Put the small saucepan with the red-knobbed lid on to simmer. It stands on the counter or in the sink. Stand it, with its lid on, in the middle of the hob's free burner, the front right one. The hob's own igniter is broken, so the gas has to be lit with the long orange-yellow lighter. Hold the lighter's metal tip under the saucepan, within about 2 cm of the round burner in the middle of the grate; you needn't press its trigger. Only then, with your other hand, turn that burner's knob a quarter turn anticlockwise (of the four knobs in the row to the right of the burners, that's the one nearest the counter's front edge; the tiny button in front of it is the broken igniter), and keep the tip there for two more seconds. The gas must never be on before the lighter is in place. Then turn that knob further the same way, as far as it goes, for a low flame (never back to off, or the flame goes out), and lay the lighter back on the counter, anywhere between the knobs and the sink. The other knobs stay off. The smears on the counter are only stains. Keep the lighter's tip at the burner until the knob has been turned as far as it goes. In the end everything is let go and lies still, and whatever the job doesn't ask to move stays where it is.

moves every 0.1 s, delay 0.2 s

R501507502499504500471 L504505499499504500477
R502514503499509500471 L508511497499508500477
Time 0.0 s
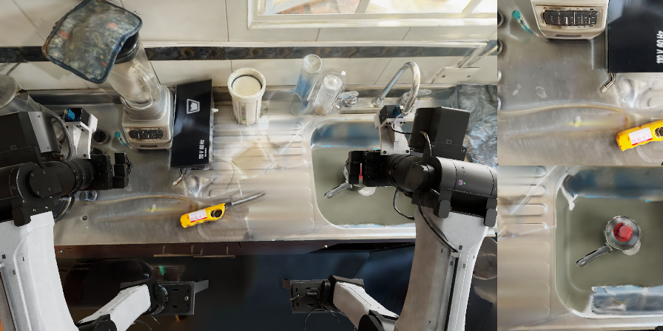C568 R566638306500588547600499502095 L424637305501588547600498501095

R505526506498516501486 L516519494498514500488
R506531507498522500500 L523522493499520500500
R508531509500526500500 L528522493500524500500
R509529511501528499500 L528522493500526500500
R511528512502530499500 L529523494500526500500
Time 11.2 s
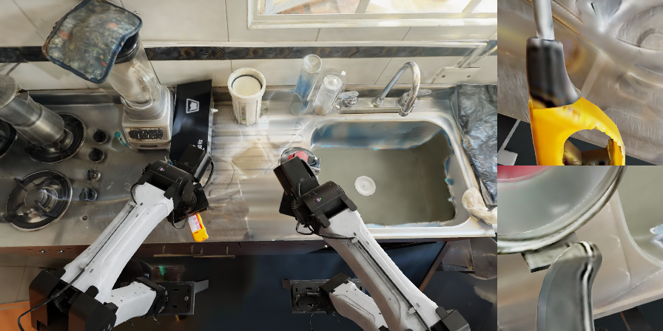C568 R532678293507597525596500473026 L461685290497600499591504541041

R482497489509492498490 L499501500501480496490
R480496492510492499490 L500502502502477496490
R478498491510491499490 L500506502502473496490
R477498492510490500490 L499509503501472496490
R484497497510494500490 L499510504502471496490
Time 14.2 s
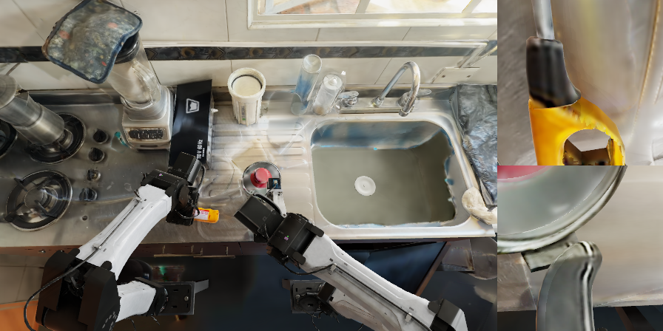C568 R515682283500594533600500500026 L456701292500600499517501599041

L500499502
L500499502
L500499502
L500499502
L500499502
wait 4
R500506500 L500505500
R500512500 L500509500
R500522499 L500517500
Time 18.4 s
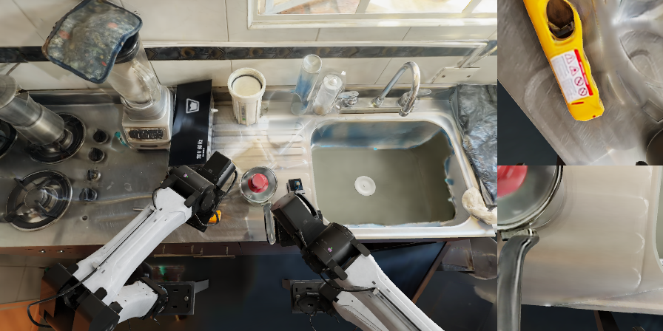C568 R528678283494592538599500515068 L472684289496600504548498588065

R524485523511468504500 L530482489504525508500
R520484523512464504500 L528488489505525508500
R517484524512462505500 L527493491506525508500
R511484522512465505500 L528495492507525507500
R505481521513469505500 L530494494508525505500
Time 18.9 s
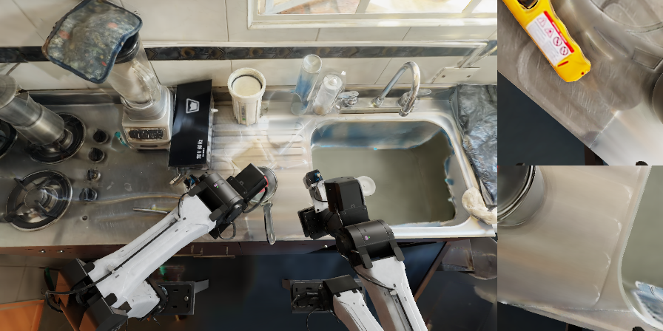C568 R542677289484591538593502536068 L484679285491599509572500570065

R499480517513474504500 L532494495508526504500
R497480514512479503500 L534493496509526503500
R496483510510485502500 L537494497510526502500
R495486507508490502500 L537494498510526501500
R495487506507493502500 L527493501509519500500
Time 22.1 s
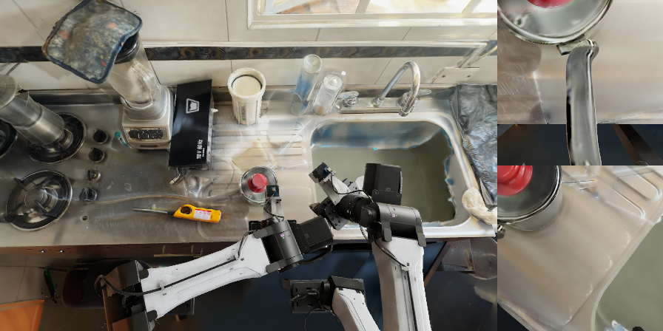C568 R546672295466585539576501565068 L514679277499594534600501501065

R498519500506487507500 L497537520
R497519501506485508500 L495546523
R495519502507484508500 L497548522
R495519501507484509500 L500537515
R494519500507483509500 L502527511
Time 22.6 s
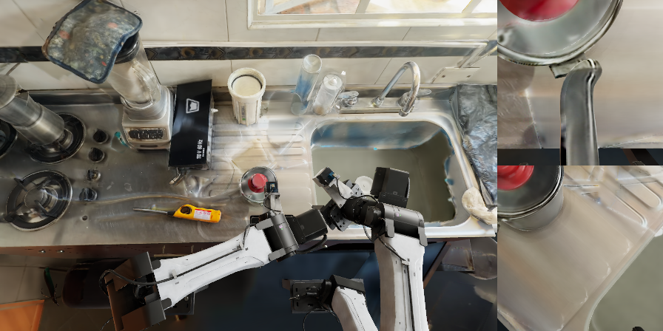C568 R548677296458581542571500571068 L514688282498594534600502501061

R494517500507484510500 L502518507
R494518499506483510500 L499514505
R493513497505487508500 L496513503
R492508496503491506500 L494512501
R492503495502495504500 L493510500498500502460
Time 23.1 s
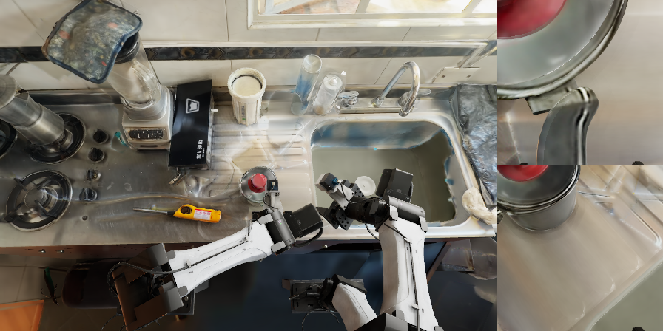C568 R549683298445574539558500581068 L515695286500594535600500499061

R493503494500497504500 L493510500498500502460
R493504494498498504500 L492510500497499502460
R494505493498498504500 L493509499497499502472
R495504494498499504500 L493509499497499502473
R496503495498499503500 L493509498497499502473
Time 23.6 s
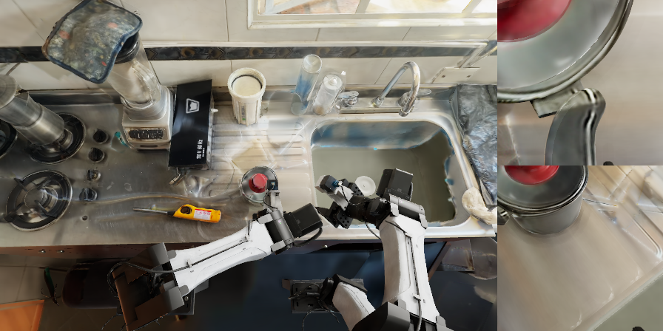C568 R548683298442571539554497584068 L515696286500593536600500499028

R498502496497500502500 L493509498497499502490
R499502497 L493509498497499502490
R499502498 L493496498497499502490
L493483497497499502490
L491468495
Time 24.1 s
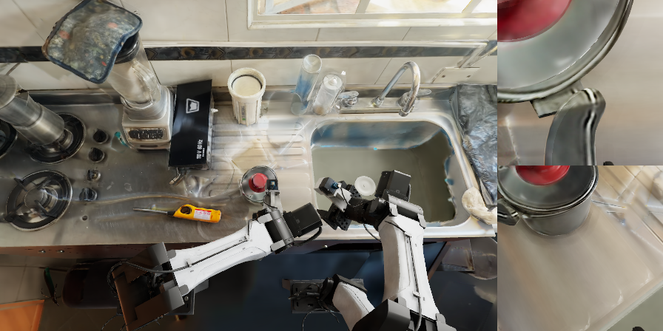C568 R547684297439570538553500585068 L515696286500593536600500499028

L488455492
L487444491
L492446495503499497490
L489440497505499495490
L484438496506499495490
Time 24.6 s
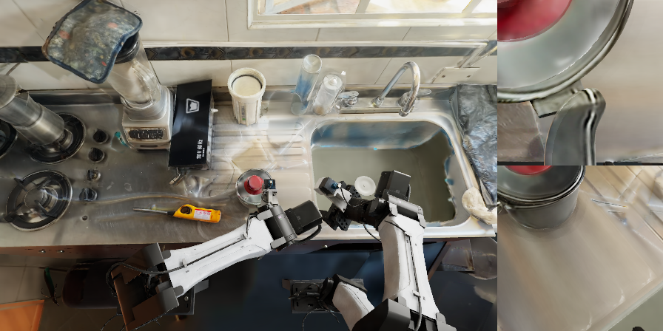C568 R547684297439570537553500585068 L511691283495596528600506499028

L479435495506498495490
L484445497506498495490
R495501500500500500500 L475453500506497495490
R490501499501499500500 L466462502506496496490
R485502499501498500500 L456465503506496496490
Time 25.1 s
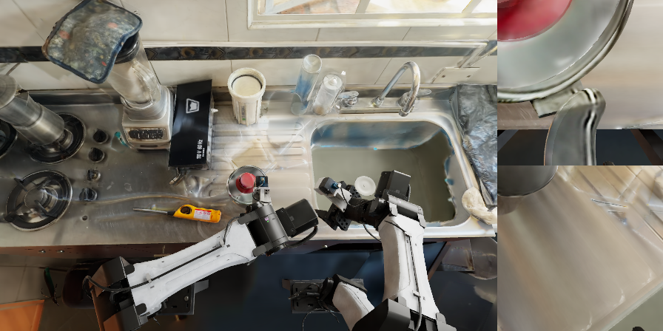C568 R547684297439570537553501585068 L506677281496596528600505499028

R488499501503498500500 L463471502506497497490
R484498503504497500500 L463476503506498498490
R478499503505497500500 L463481504505498498490
R471499502505495501500 L457484506505497498490
R478498503505497501500 L466482506506498497490
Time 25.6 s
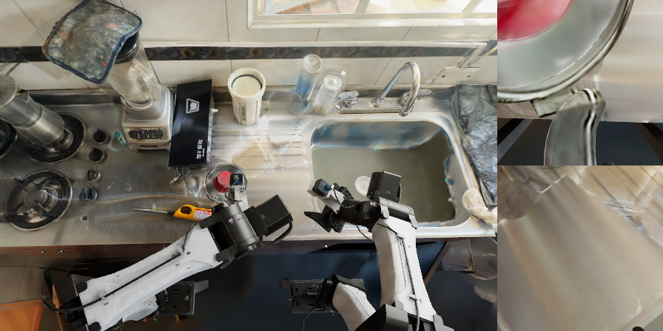C568 R542686295437570534551504586068 L492672280495596528600504504028

R480497506505498501500 L467481505507499496490
R477498506505498501500 L465483505506499497490
R471498505506497501500 L458485506506498497490
R479497506506499501500 L468485506507499497490
R481497508506500500500 L468485505507500498490
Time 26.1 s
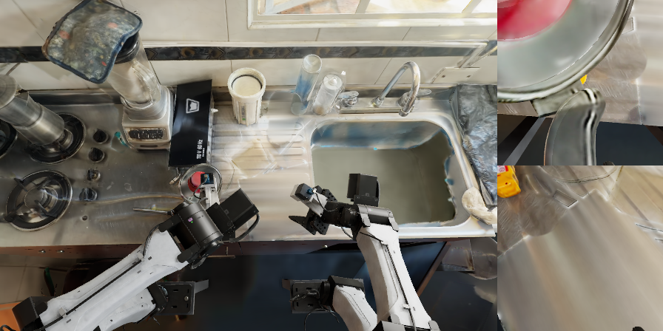C568 R530687293433568529544505590068 L476671280494596527599504509028

R480498509506499500500 L466486505506500498490
R473499507506498500500 L460487507506499498490
R481498508506499500500 L468486506507499498490
R481497510507500500500 L469486505507501498490
R479496511508500501500 L467487506506502498490
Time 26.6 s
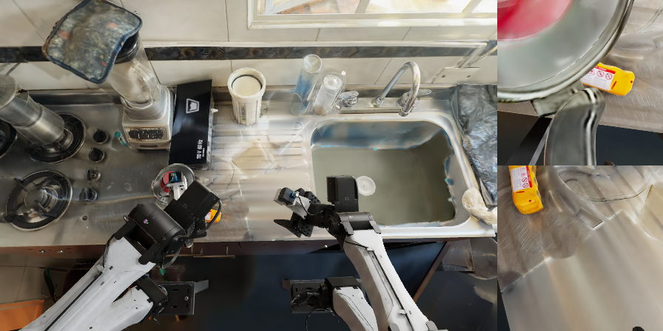C568 R520689291429566525538506592068 L460671281492596527599503516028

R471497509508498501500 L461487507506501498490
R479497510507499501500 L471486507508501499490
R479496512507500501500 L473486506508503499490
R477498512507500502500 L471487508508504499490
R470499509507498502500 L462487510508502499490
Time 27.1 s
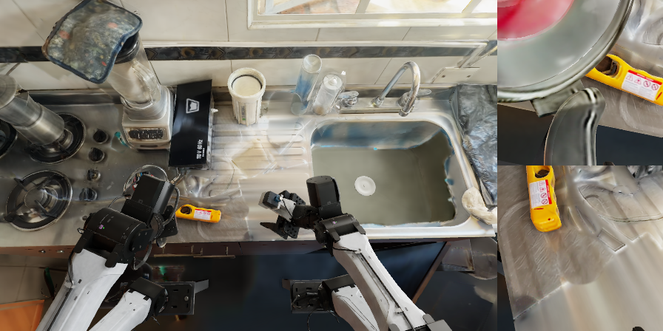C568 R511689290427564522533506594068 L445670281492596525598503521028

R478498510507500502500 L471486510509503500490
R478496513508500502500 L474486511510505500490
R475495513508500502500 L472486512510505499490
R469496511508498503500 L464485514510503499490
R475494511508499503500 L471484516511504501490
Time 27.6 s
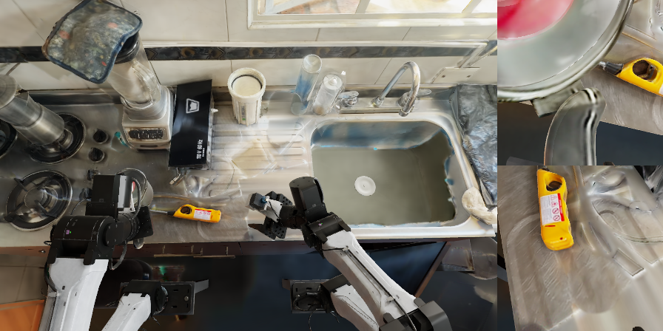C568 R502691289424563519529506596068 L431671279492597522597502525028

R475492514509500504500 L473484519512506502490
R472491514509500504500 L469482522513506502490
R466492512508498504500 L460481523514504502490
R473490514509499504500 L467479523514504504490
R473485517510500505500 L466476526515505505490
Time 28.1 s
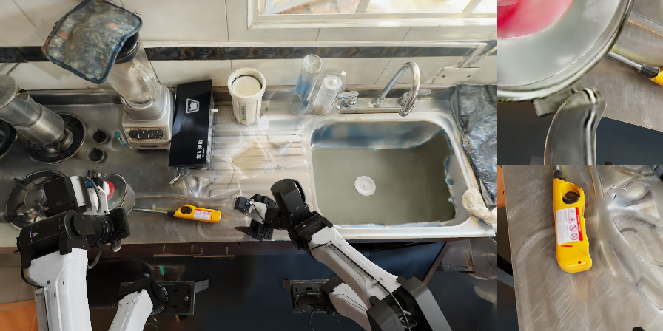C568 R493693288423562515524507597068 L420672278494598519596500529028

R471483518511500506500 L463474527516505505490
R466484516510499507500 L454474528516503505490
R472485516510500506500 L461475526515503507490
R477484517510501506500 L462475526515504507490
R480482517510501506500 L460474526515504507490
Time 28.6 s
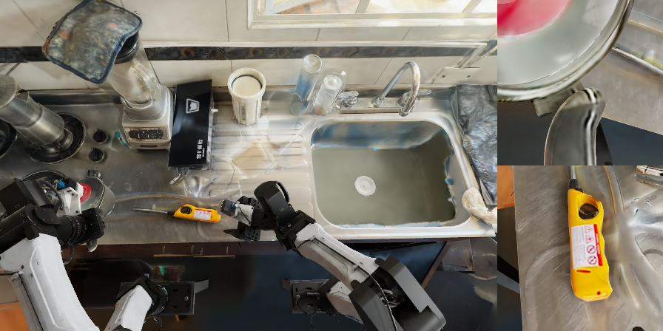C568 R483696286422561510518508598068 L403674278496598517594498534028

R479482516509500506500 L452473526515502507490
R482483515509501505500 L459474524515502508490
R485483515509501505500 L459475525515502508490
R488484514509501505500 L458474525514503508490
R490484514508502504500 L450474525514501508490
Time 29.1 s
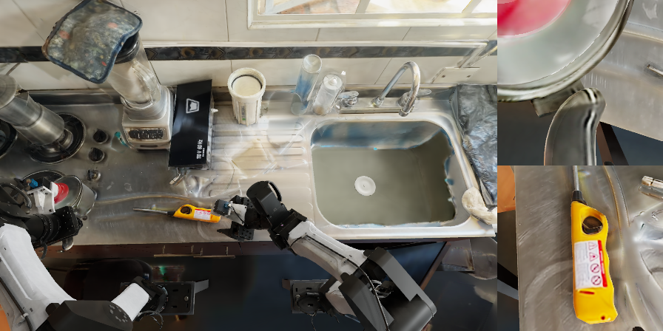C568 R479696287420560509517507598068 L390674279496598518593497536028

R490484514508502504500 L458475524513501508490
R490485514508501504500 L458474523513501508490
R491486512507501504500 L456473523513502508490
R495491508505501503500 L450473522513501508490
R498496504503500501500 L459475520512501508490
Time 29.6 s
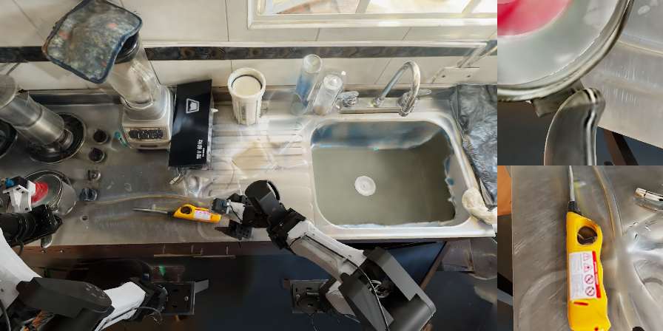C568 R477694289419558512518504598068 L376674280496598519592497538028

L464475520512501508490
L468474521512502508490
L467473521512501508490
L470474519512501507490
L476475518511501507490
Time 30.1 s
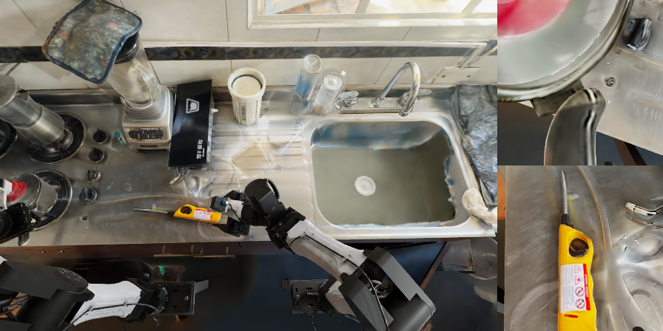C568 R476692290418556515518501598068 L363674281494598520591497541028

L482474518511502507490
L484474518511502507490
L484474518511502507490
L482474518511501507490
L482474518511501506490
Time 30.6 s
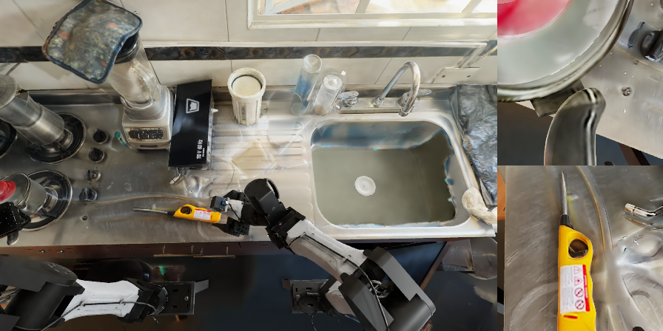C568 R476692290418555515518501598068 L357674281493598520591498542028

L482474518511501506490
L485474517511501507490
L489475517511502507490
L492474517511502507490
L492474517511502507490
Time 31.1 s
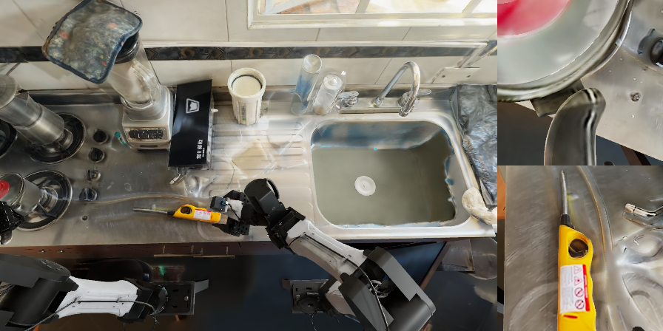C568 R476692290418556515518500598068 L353674282493598520590497543028

L492474517511502507490
L492474517511502507490
L492476516510502506490
L494481512508502506490
L496486508506501504490
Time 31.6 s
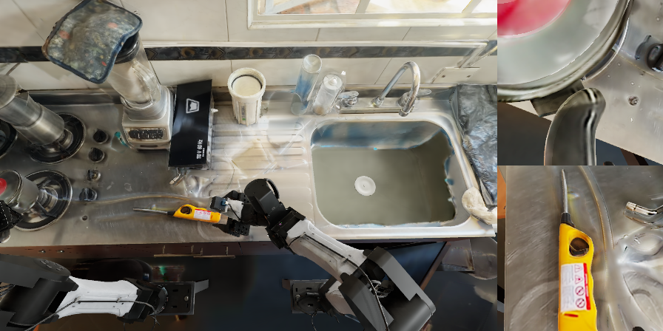C568 R477692290418556515518501598068 L352672283492597524591497542028

L499492504503501503490
L500493501
L500494500
L499496500
hold
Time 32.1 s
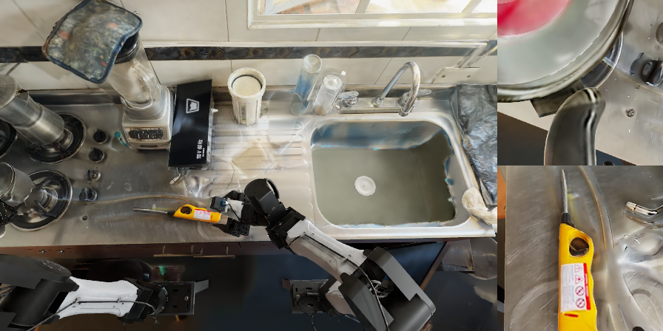C568 R477692290418556515518501598068 L351669286489595529591498541028

hold
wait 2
R496506500 L500506500
R493512500 L500511500
R488521501500498501500 L501517499
R484524501501497501500 L503522498
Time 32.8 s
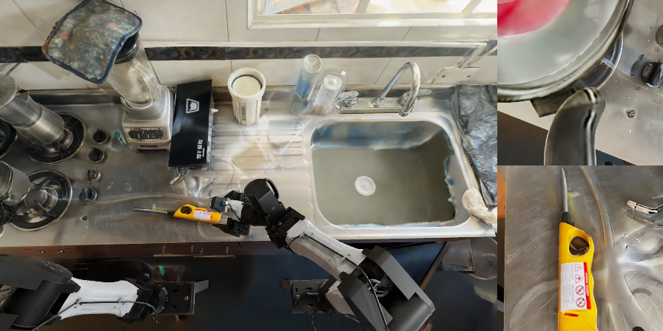C568 R476693290419557514518501598068 L351668286488595530591499541028

R487517502502498502500 L504519497
R486511503503498503500 L503517497
R484505505505499504500 L502516498
R484507504504499504500 L502517497
R486507502503499503500 L503516497
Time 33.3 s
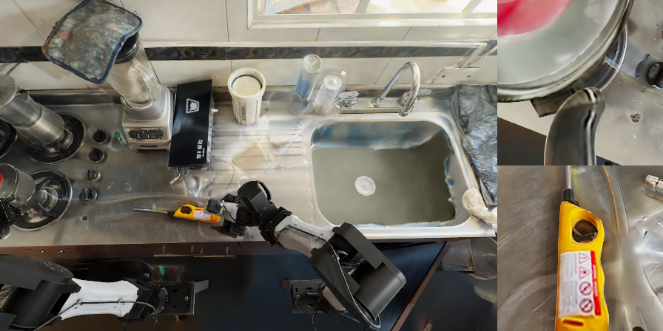C568 R473704290420559510515503599068 L351673286488595530591499541028

R488505504503500503500 L503515497
R489502504503501503500 L503514497
R490502504503501503500 L503514497
R492501503502501502500 L503512497
R493501503 L503513496
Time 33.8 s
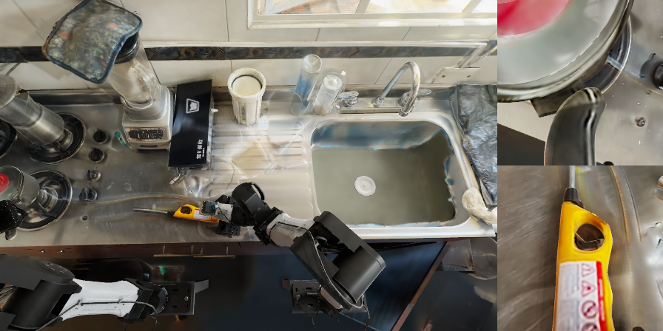C568 R469708290418557509513502599068 L351677286488595530591499541028

R493501503 L504513496
R494501502 L504513496
R496501502 L504510496
R498500502 L503507496
R498499502 L503506496
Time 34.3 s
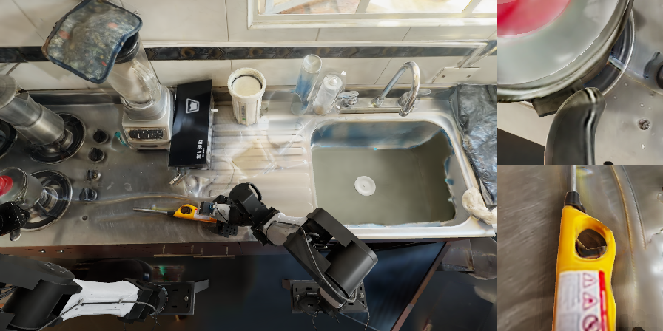C568 R467709291418556509512501599068 L351680286487595530591499540028

R498499502 L504506496
L504506496
L504506496
L503504497
L501502498
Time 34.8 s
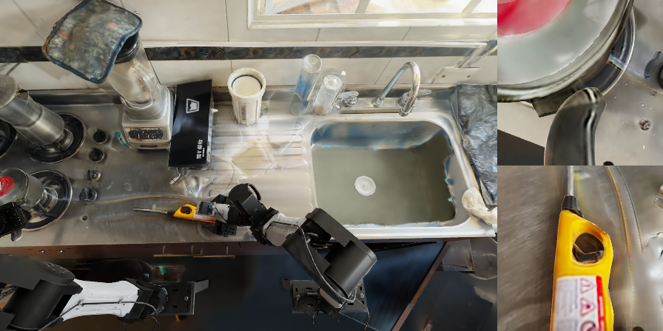C568 R467708291418556510513501599068 L351681286487595530591499540028

R501502499
R501502499
R501502498
R501501498
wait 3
R501501499500500500460 L500503500
R501501499500500500460 L500507500
R501500499500500500460 L500512500
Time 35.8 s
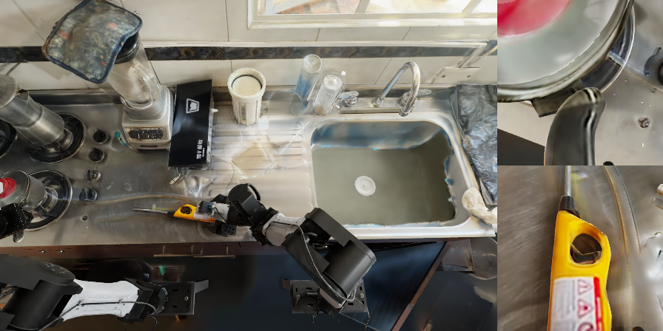C568 R466709292418556511514500599058 L352682285488595530591499541028

R501500499500500500461 L500515499
R501500499500500500461 L500514499
R501500500500500500461 L500512499
R500500500 L502510499
R500501499 L503509498
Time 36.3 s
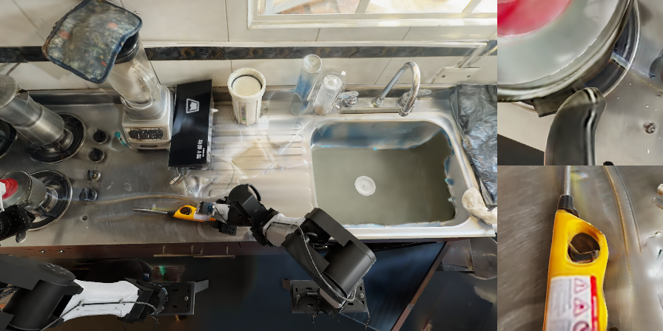C568 R467709291417555512514500599040 L351685285487594531591500541028

R500501500 L504509498498499497531
R500500500 L504509498498499497531
R500501500 L504509497498499497526
R500500500 L508512495497499495500
L510514494496500494500
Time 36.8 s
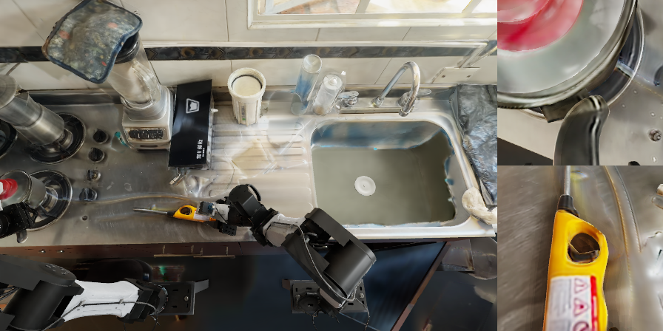C568 R467709291417555512514500599040 L350684286484593532591502541056

L509513494496500494500
L507510495497500495500
L505509496497499496500
R500490500500500504490 L505497493498499497500
R500480500501500509490 L505485491498500498500
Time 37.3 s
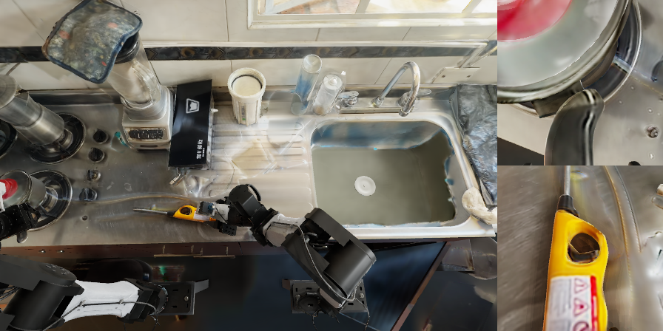C568 R467709291417555512514500599040 L351685285486594532591500540057

R490467500501500507490 L506464485
R479454501501500505490 L506442483500501501500
R465451501502502503490 L509447493500508502500
R456454501502504501490 L517461503499516502500
R467472501501505499490 L520481508498516500500
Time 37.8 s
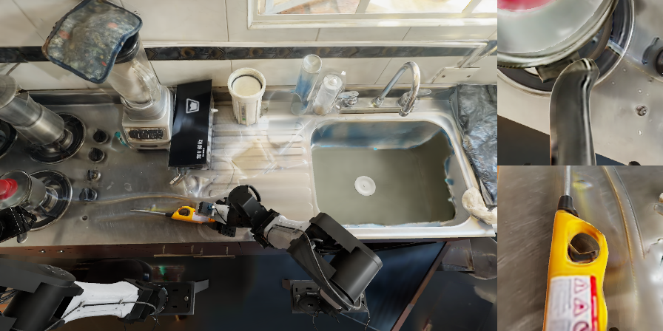C568 R464704290416554511514502599040 L352678281489595529591498541057

R471485500499507497490 L521493513497518499500
R469490500499509496490 L519496518498520500500
R470490501500508498490 L512495517499518501500
R465491500500508498490 L511498519499519501500
R465495501500510497490 L511501520498520501500
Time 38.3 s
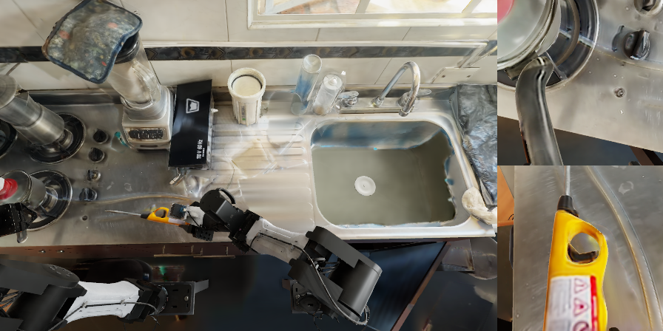C568 R450695286418555513516501599040 L359672284495596528597498524057

R469494504500509498490 L510501518499518500500
R465494502501509499490 L511500519498519501500
R463495504500509499490 L512500519498520501500
R467495507501509499490 L510499517499517502500
R464496506501508500490 L512501518498519502500
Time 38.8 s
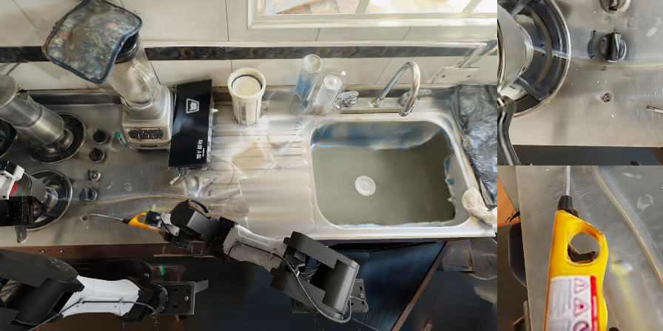C568 R437695282421559517521501598039 L363674290501597525600498503057

R463498508501508500490 L512502518497520502500
R466497509501507501490 L509502516498517502500
R468499508501506501490 L507505512498514502500
R472499509501506501490 L503507507498510502500
R471499511502506502490 L502508506498508502500
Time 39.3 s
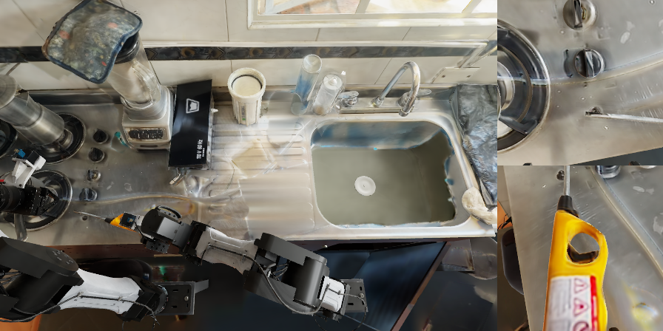C568 R423698282424562521527501596039 L368675297506597523598498481057

R474498509502505502490 L502510506498507501500
R478497508502504502490 L501511505498506501500
R480495508501504503490 L500511503499504501500
R482494508501503503490 L499510502499503501500
R484493508502503503490 L499509503499503501500
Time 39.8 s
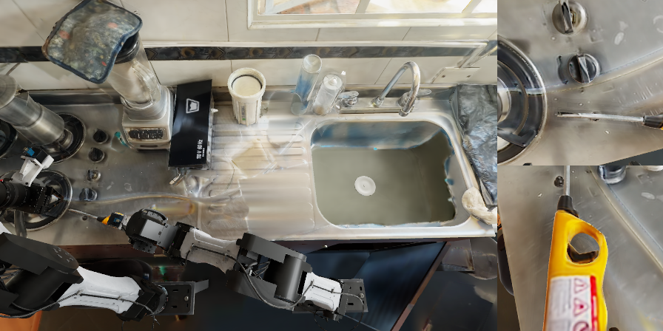C568 R415701282426563523530500595039 L369678298508597521597498475057

R486494507502503503490 L499507503499503502500
R485494506502503503490 L499506503499503502500
R484494506502503503490 L500505502
R485493507502502503490 L499503503
R489492507502502503490 L499503502
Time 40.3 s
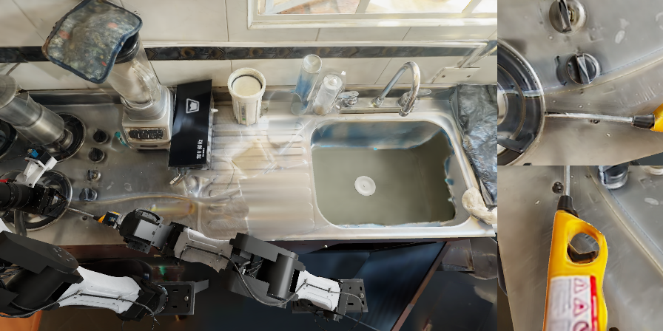C568 R412702283426563525532501595039 L369680298508598521596498474057

R492491506502502503490 L499503502
R493491506502502503490 L500503502
R492490506502502504490 L500502501
R492490506502502504490
R493491505501502503490
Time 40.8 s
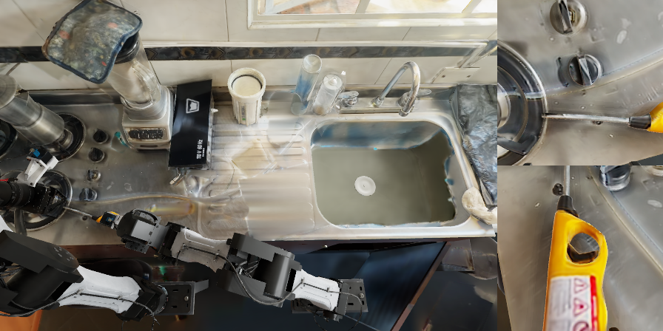C568 R410702283426563525532500595039 L369680299507598520596499472057

R495493504501501503490
R497496502
R498498501
hold
hold
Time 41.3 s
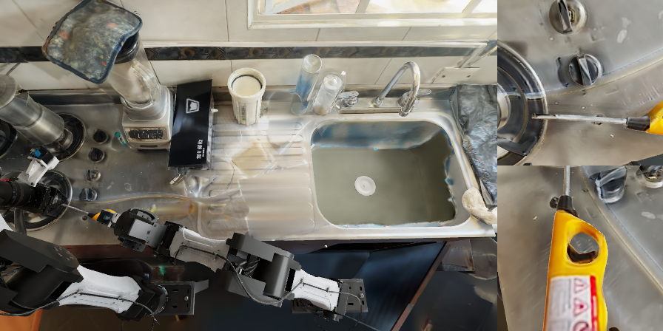C568 R409700284425561527534500594039 L369680299507598520596499471057

hold
hold
hold
hold
hold
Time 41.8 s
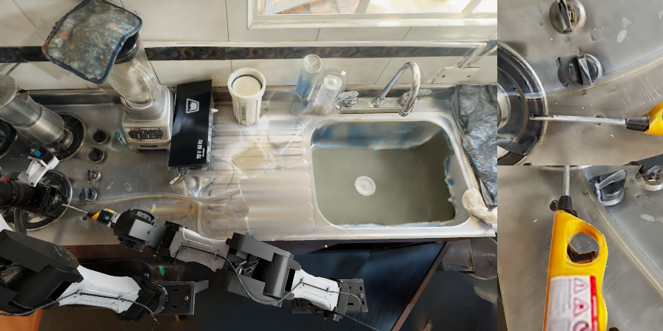C568 R408700285425560527534500594039 L369680299507598520596499471057

R498504500
R496506500
R495508500
R494507499500499501490
R493504499
R492502499
R493500498
R495498498
